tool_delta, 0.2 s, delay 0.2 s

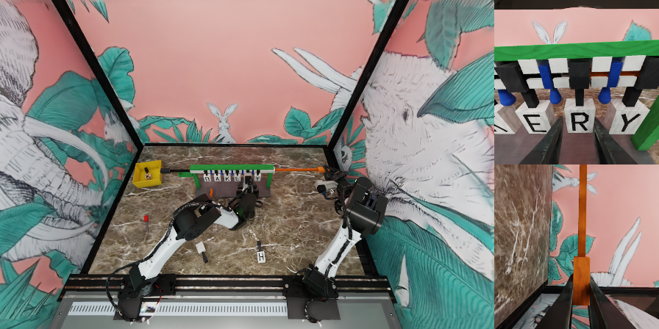R 376 739 576, -52 0 85, 1 -100 1, 18. L 10 807 557, -3 4 100, 100 2 3, 41. Camera 897, 1 78 63, 100 -1 0

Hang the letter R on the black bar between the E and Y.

R500500500500500500499 L505486451491496506550
